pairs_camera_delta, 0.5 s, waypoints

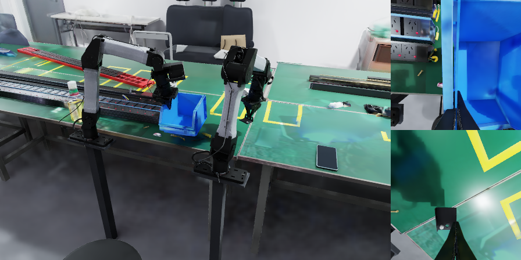R 251 -71 1333, -11 79 60, 78 -31 55, 2. L -119 -105 1303, 13 68 72, 96 10 -27, 3. Camera 689, 0 -87 -50

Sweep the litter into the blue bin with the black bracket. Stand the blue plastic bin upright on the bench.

R: position x=+0 y=+0 z=+0 grip=-2 | L: position x=-45 y=+44 z=-95 rotation rx=+0.4 ry=+2.5 rz=-2.2 grip=-3
